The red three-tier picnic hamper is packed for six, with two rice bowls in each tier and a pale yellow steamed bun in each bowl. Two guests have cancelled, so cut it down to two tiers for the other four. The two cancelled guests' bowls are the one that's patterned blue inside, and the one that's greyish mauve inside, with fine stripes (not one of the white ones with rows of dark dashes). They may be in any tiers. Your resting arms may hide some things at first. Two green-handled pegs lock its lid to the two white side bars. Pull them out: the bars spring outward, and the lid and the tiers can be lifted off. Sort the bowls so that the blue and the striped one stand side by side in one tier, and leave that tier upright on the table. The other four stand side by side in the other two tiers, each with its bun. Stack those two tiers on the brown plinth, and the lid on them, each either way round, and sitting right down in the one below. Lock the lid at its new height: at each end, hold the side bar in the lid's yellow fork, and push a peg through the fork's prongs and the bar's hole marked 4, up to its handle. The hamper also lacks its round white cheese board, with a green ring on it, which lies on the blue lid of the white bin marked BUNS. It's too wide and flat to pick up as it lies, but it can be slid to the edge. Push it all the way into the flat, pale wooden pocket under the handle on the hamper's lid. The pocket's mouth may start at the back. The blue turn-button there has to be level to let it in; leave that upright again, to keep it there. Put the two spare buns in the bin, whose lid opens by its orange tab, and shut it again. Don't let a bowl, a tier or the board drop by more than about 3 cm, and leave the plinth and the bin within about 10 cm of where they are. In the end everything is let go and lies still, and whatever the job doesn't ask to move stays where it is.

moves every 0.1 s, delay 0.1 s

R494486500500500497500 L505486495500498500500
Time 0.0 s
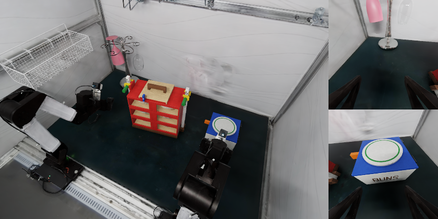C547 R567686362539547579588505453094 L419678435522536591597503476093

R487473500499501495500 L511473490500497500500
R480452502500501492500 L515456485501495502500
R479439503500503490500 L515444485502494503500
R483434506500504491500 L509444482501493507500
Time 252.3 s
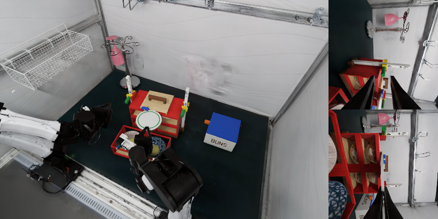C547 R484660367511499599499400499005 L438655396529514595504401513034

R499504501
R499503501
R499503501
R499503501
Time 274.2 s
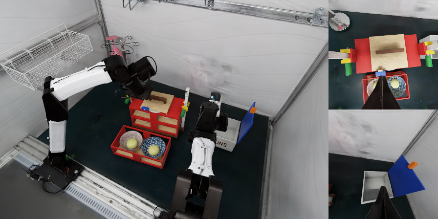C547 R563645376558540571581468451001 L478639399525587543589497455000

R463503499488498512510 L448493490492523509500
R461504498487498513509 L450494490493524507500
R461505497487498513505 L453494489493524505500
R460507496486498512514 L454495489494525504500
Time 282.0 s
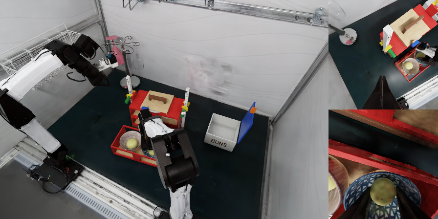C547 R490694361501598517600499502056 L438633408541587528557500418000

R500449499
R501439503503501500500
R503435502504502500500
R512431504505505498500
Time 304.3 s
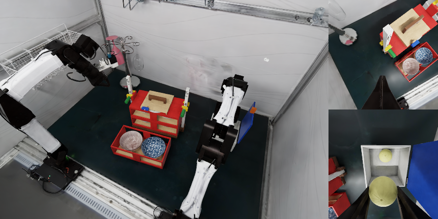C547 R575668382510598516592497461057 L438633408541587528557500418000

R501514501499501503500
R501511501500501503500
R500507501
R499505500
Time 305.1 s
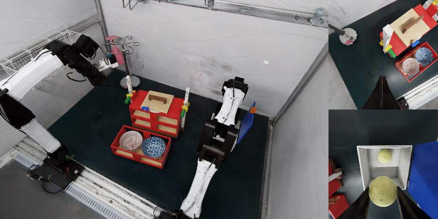C547 R576671382509599514592497460057 L438633408541587528557500418000

R498501500
hold
R499497501
R499497500
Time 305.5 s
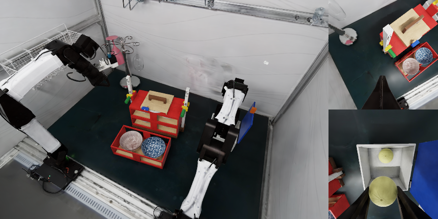C547 R575672382507599515592499460057 L438633408541587528557500418000

R500497500
R500498500
R500498500
R500498500
R500498500
R500498500
R500498500
R500498500
R500498500
R500498500
R500498500
R500498500
R500498500
R500498500
hold
R499509500 L507496499500497495506
R499519501 L514492499499493491500
R499529501 L523486498498488486500
R501531503 L530480497498485482500
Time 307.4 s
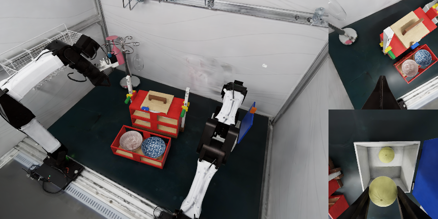C547 R575678381506599512592499460057 L441633408543585529561497421000

R503530505503500499500 L533479498499481479514
R504528507504500498500 L533478499500479478506
R504527509505500498500 L532479500501477478500
R504528509505500498500 L532479503502475478500
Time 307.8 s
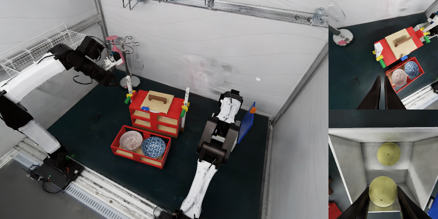C547 R574689380505599511592500460057 L452630405552578534570483431003

R504522508504500498500 L532481502502475478508
R503518507504500498500 L532483502502474477508
R503511506503500499500 L533484498501475476509
R502508504 L533484496501475475505
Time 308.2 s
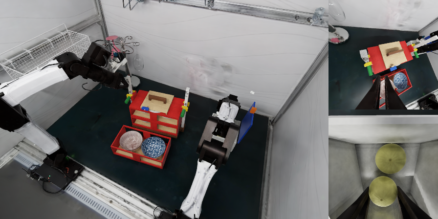C547 R575695381507599514592499460057 L464630402557570544579470446012

R501504503 L533484493500476473507
R500504502 L532486492500476472505
R499504501500500500514 L530487491500476471507
R499504500500500500510 L530488490500477470505
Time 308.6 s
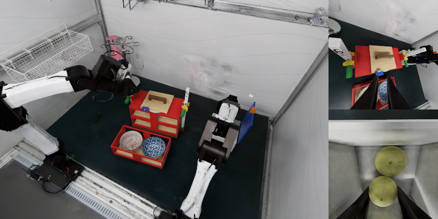C547 R575695382508598516592499460060 L476632395561560552579453461021

R499504500499500500505 L527490490500477469507
R499504498 L525493491500477469505
R499504498 L522497492501477469506
R500504498 L521501493502477469500
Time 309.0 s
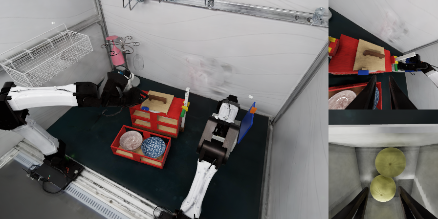C547 R575695383508598516592499460067 L485635388564546561571434474029

R500504498 L514507495502476471500
R500504498 L508510497503476471500
R499503498 L500509499504475471500
R499503498 L496509499504475471500
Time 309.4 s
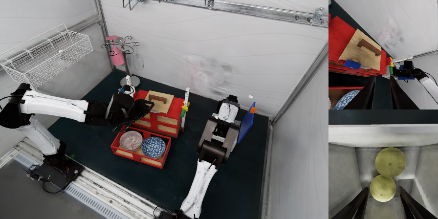C547 R575695383508598516592499460067 L489644383560529575558420486031

R499503498 L489509500504476471500
R499503498 L483509501503476470500
R499488498 L477510503502476471500
R499473498 L475509503501477471500
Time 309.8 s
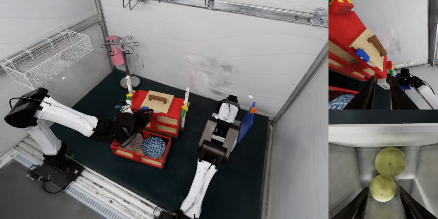C547 R575695382507599515592499460067 L487651382551516584543410491031

R500472500 L479503503501482477500
R501463502 L481501505500485478500
R499459498 L482501506499486478500
R499456498 L483505506499488480500
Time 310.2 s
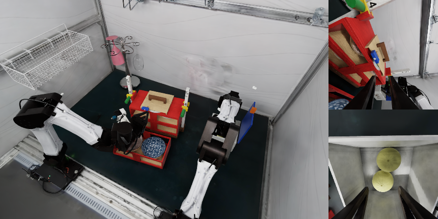C547 R575687383507599515592499460067 L482653383541506591524403496031

R498452497504499500500 L485507505499490483500
R497450494506499500500 L486506505498491483500
R497448491508498500500 L487504505498492484500
R498437493514497498500 L489504504498493487500
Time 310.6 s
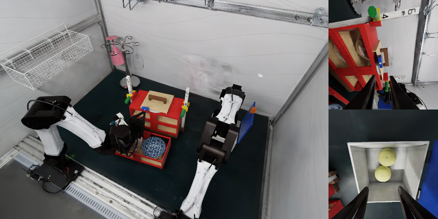C547 R575677381506598516592501460067 L479656384534501594507400499031

R501430493518497496500 L491505504499494491500
R501429493521495496500 L492505503499495493500
R500448495516495497500 L493505503499496496500
R502455496516494496500 L494504502499497498500
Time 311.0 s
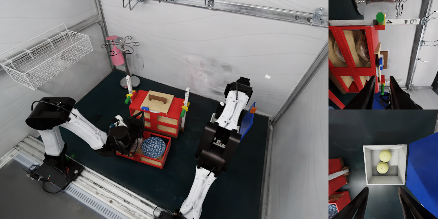C547 R576659378509595531592504461067 L478656385531500595500400500031

R503457495516494495500 L495504501
R505450492518494494500 L496505501
R505452496517494493500 L496505501
R510449495518495490500 L497504501
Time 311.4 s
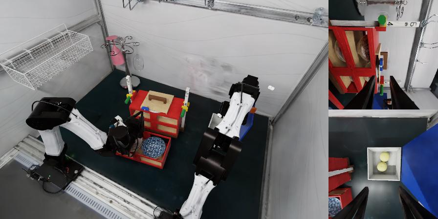C547 R577651374510591540593506463067 L477656385530500595499400500031

R513453492517496489500 L498503501
R516454489517496488500 L499503500
R526459485519500484500 L499502500
R532465484519502481500
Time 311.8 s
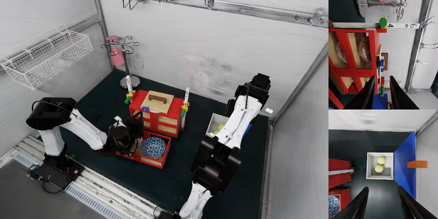C547 R582643369517585549593503463067 L476657385529500596499400500031

R528472490517502483500
R527480491518501483500
R525490490519501483500
R514501484521499484500
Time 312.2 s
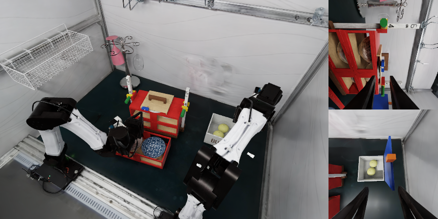C547 R589645361527579555590498457067 L476657385529500596500400500031

R509499486523498484500
R505486497522496485500
R503480505522494485500
R502480508522494485500
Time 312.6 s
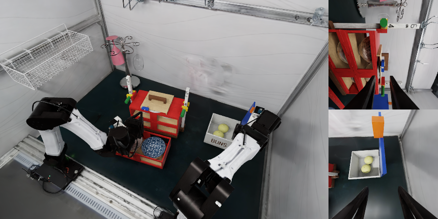C547 R589654354532570564589500455067 L476657385529500596500400500031

R498487504519494487500
R499484504516495488500
R501479508517496488500
R501478510517496488500
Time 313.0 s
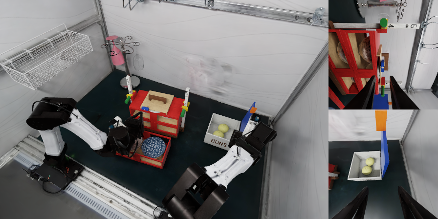C547 R587658352533562571590501457067 L476657385529500596500400500031

R500481509516497489500
R501481509515498490500
R502479508514498490500
R502478508514498490500
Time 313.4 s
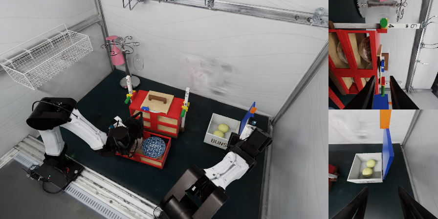C547 R586662353534556576591501459067 L476657385529500596500400500031

R501478508515499491500
R501479508514499491500
R502476507512499492500
R503473507510499492500
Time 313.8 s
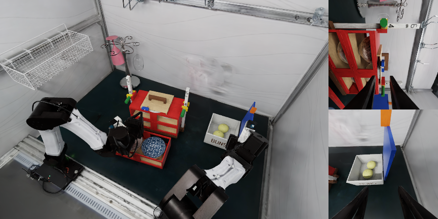C547 R586663353535552578591502458067 L476657385529500596500400500031

R502473506509498492500
R501476506508498493500
R501477505507498493500
R501478504507498494500
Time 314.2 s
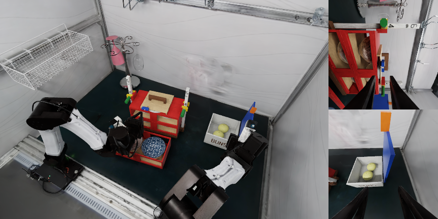C547 R586661354536548580591501458067 L476657385529500596500400500031

R500481503506499495500
R500487503504499496500
R500494501
hold
